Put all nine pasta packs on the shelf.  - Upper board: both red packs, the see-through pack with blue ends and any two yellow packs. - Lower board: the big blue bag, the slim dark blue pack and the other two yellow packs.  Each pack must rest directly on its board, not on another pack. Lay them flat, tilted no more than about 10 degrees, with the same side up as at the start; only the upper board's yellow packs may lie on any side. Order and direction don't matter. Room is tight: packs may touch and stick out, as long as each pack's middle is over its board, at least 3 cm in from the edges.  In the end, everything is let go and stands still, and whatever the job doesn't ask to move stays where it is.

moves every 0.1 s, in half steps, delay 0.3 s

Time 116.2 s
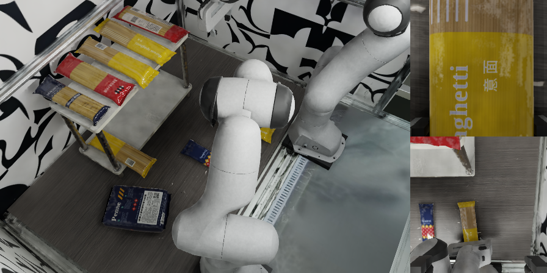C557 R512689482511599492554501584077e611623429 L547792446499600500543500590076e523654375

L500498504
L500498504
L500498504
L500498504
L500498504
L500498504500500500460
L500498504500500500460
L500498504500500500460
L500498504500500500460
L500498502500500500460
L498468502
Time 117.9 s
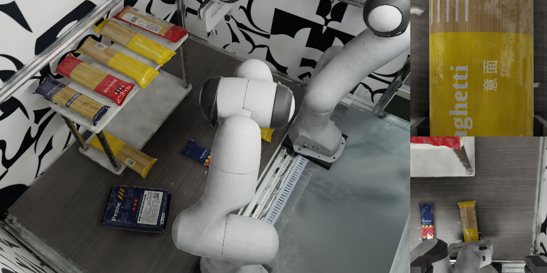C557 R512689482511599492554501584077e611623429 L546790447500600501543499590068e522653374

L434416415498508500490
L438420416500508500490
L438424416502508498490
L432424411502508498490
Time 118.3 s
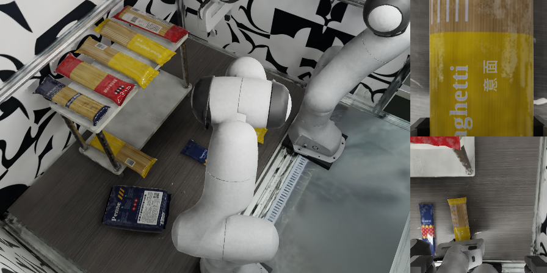C557 R512689482511599492554501584077e611623429 L536783440498600500543501590068e518646368

L443428424504508498490
L439430422504508498490
L437430420506508499490
L432430413506508499490
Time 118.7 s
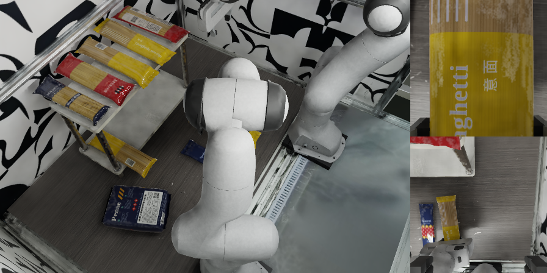C557 R512689482511599492554501584077e611623429 L528779432498600498544503590068e514640362

L443436424506508499490
L439438420506508499490
L438440418506508497490
L432442411506508497490
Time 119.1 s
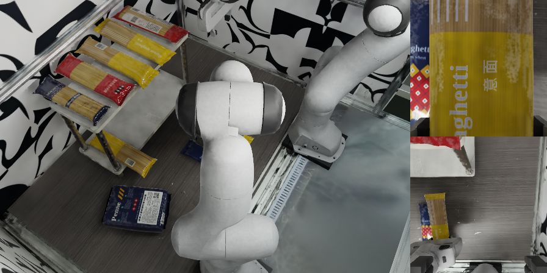C557 R512689482511599492554501584077e611623429 L519776424497600498545503589068e511635355

L443446422506508497490
L439448420506508499490
L439448420506508499490
L436450415508508499490
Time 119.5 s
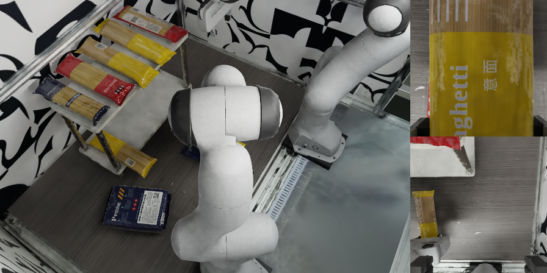C557 R512689482511599492554501584077e611623429 L511773416498600498547503588068e508631349

L445452424508506499490
L451454429508506499490
L458456436508506499490
L463458442508506499490
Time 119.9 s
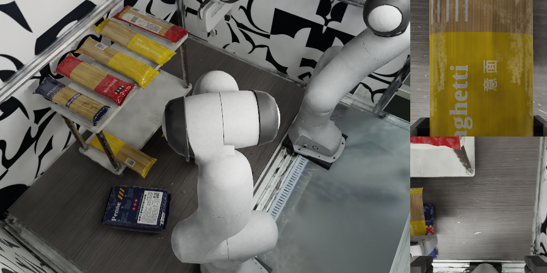C557 R512689482511599492554501584077e611623429 L502772407498600498549503587068e506628343

L469458447508506499490
L474460453508506499490
L478462458508506499490
L482464462508506499490
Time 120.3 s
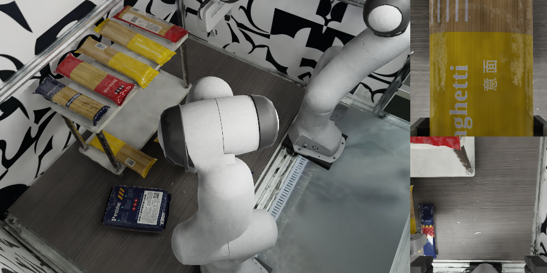C557 R512689482511599492554501584077e611623429 L496770401498600498550503587068e505627338

L483466464508504501490
L483466464508504501490
L483466464508504501490
L485466468508506501490
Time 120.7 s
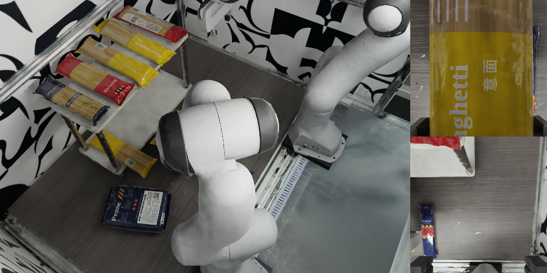C557 R512689482511599492554501584077e611623429 L493769398499600498551502586068e505626335

L489468471508506501490
L494468475508506501490
L496470478508504501490
L498470480506504501490
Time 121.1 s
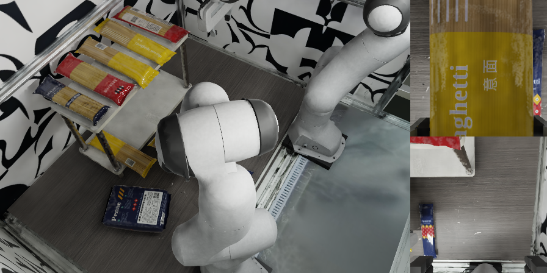C557 R512689482511599492554501584077e611623429 L491769396499600498551502586068e505625333

L498470480506504501490
L498470484506504501490
L499470490508502501490
L500472500508502501490
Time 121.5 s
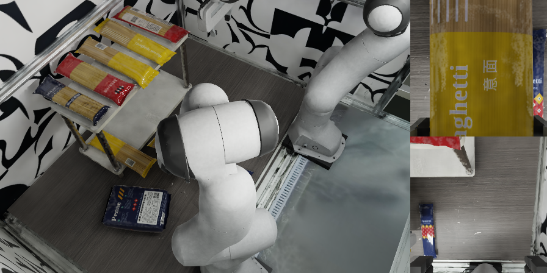C557 R512689482511599492554501584077e611623429 L491769395499600498551502586068e505625332

L501478508506500501490
L503486512
L501494510
L501502506
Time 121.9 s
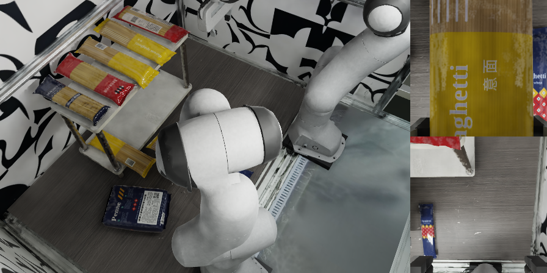C557 R512689482511599492554501584077e611623429 L490766392499600500553501585068e505624327

L500506504
L498506502
L498506502
L498506502
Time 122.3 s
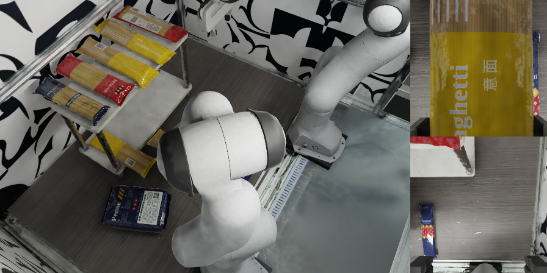C557 R512689482511599492554501584077e611623429 L490764393498600502553499585068e506623325

L500506502
L500506502
L500506504
L500504504
L499502506
L499500506
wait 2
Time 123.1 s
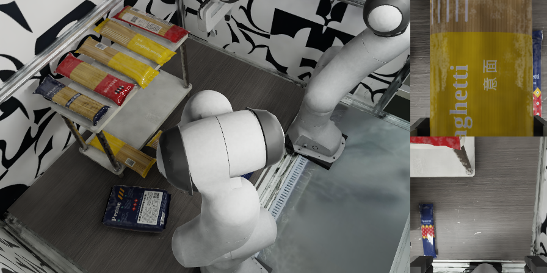C557 R512689482511599492554501584077e611623429 L490765392498600501553500585068e506623326

hold
hold
hold
R498522480 L479502512504500502490
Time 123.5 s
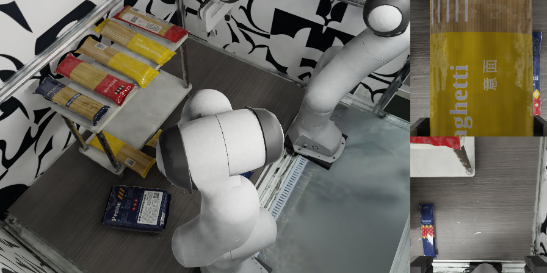C557 R512689481511599492553501584077e612623429 L490765393499600501553500585068e506624327

R496546459 L455504526505500507490
R493556449 L443504533505500509490
R490566437502504504500 L428508543507500511490
R488570433501504506500 L421512549509498511490
R489572429501506508500 L419516552509498511490
R493556445501506508500 L438516542509498509490
R493556445501506506500 L437518544509498509490
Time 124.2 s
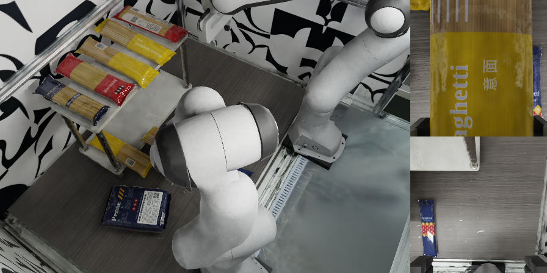C557 R512697475513599491552501585077e612623429 L483765397495600502553501585068e504624329

R491558443501506508500 L435518546509498509490
R490566435501506508500 L425518551511498511490
R491554445501504506500 L438516542509500509490
R491556443501504506500 L434516542509500509490
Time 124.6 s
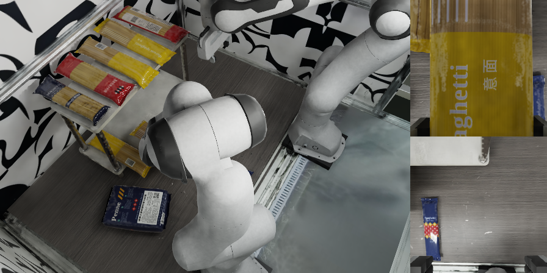C557 R511706467511599491553501585077e613624428 L473766403491600504553501585068e500626335

R492558441501504506500 L434518544509500509490
R490566435499506506500 L425518551511500511490
R491554447499506506500 L438516542511500509490
R491558445500506504500 L442518539509500509490
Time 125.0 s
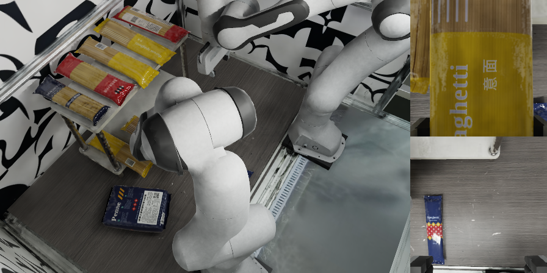C557 R511714459510599491553502585077e613624427 L464767409487599506552502585068e496629341

R492562441500504504500 L446518537509500507490
R490570433 L444518537509500509490
R491558445 L455514530509500507490
R491560443 L459514526507500507490
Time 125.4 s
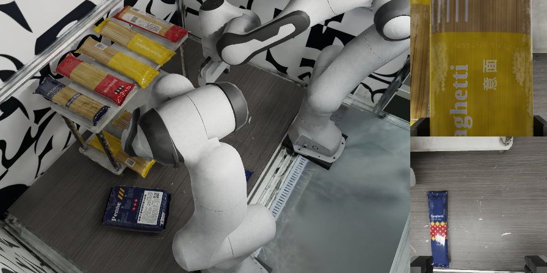C557 R511723450508599491553503585077e613624427 L454769415483598509552501585068e493632347

R494562439 L466512523508500505490
R495570431 L466512523508502505490
R496558441 L470510519508502505490
R498560440 L468510519508502505490
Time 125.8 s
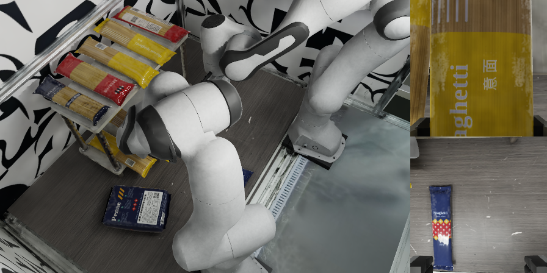C557 R512730442508599491553503585077e611623427 L449770418481598510552501586068e491634350

R498562438 L466512519508502505490
R501568428500504500500 L464512521507504507490
R500558440 L468510515508504505490
R502560438 L477510510506504505490
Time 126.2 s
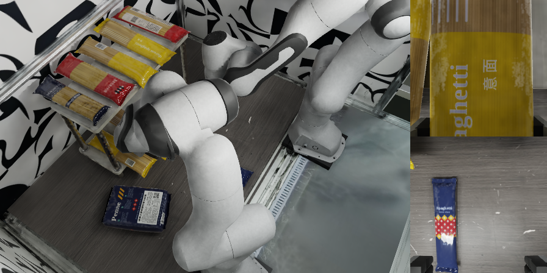C557 R513738434508599491553503585077e608623428 L446771421480597511551501586068e490636353

R500562434498504500500 L485508507506504505490
R503568426 L490506503506504503490
R502558438 L492504503506504503490
R502560436498502498500 L492504501506504503505
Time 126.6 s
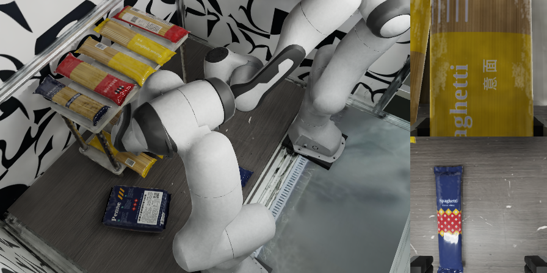C557 R514746426509599492552503585077e603622428 L443772423478597512551501586068e489638355

R503564432 L492504501506504503500
R503568426 L492506501506504503500
R502560434 L494506499
R502556440 L496506498502502502508
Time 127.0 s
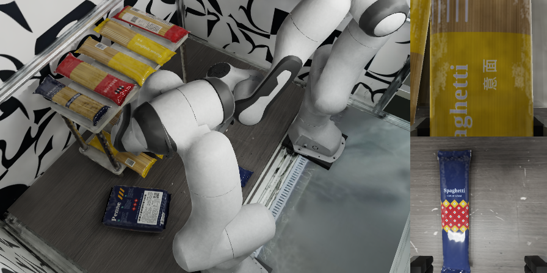C557 R516754418509599492552502585077e596622428 L442773423478597512551501586068e488639355

R501550448 L498504500
R499544450498504498500
R496540453
R494534457
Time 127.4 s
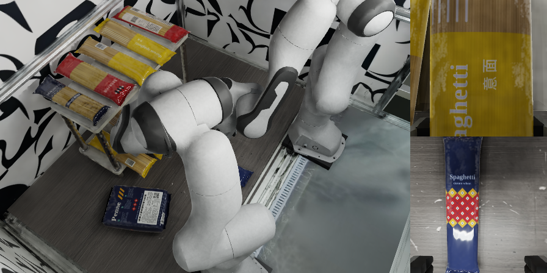C557 R518761410510599492551502586077e587623428 L442774423478597514552500585069e488639356

R490528463
R489526465 L502502500
R489524467
R491522467 L504502500
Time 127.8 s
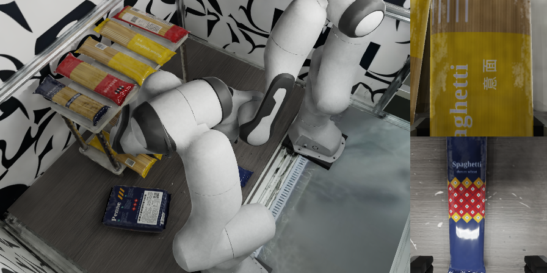C557 R519766405511599492552501585077e581624428 L441774423477596514553500585069e488639356

R491522467
R491518473 L500502500500498500509
R488514477
R488510481
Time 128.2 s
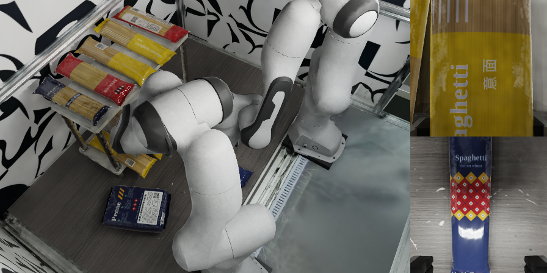C557 R520768403511599492552501585077e578624428 L442774423477596514553500585069e488640357

R488508483
R488508483
R488508483
R489508485
